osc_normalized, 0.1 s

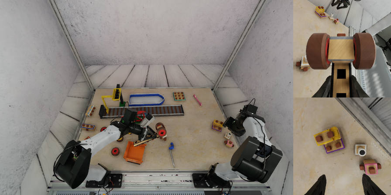R 270 -465 121, 32 -9 -94, -66 -74 -15, 56. L 198 16 182, -14 -92 -37, -83 -9 55, 31. Camera -125 54 880, 66 1 -75, 0 -100 -1

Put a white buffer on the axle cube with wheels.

[-0.002, -0.025, -0.074, -0.002, 0.017, 0.000, -0.24, 0.000, 0.000, 0.000, 0.000, 0.000, 0.000, 1.00]
